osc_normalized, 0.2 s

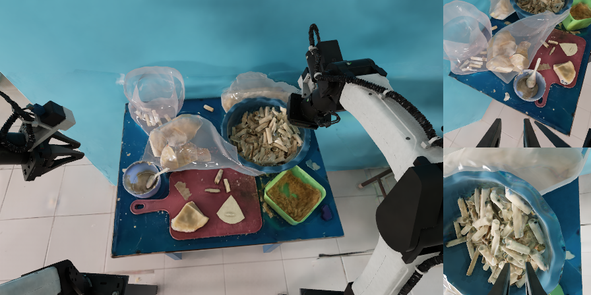R 423 -184 138, 21 20 -96, -2 -98 -21, 17. L 260 296 237, 37 -59 -72, -85 -53 0, 24. Camera 29 -20 735, 46 3 -89, 6 -100 0

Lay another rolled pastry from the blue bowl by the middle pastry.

[0.058, -0.037, -0.005, 0.001, -0.004, 0.005, 0.63, 0.000, 0.000, 0.000, 0.000, 0.000, 0.000, 0.49]
